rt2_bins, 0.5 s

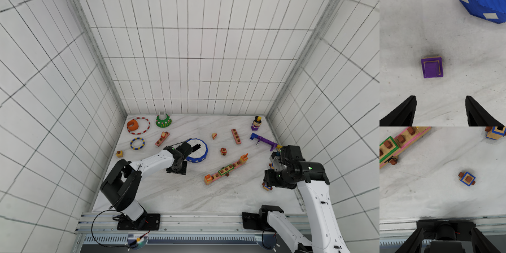R 135 -315 200, 23 -1 -97, -9 -100 -1, 55. L 246 127 69, 19 0 -98, -12 -99 -2, 55. Camera -129 61 893, 65 0 -76, 0 -100 0

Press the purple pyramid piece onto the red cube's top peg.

0 128 128 128 128 128 128 101 129 134 114 129 129 135 103
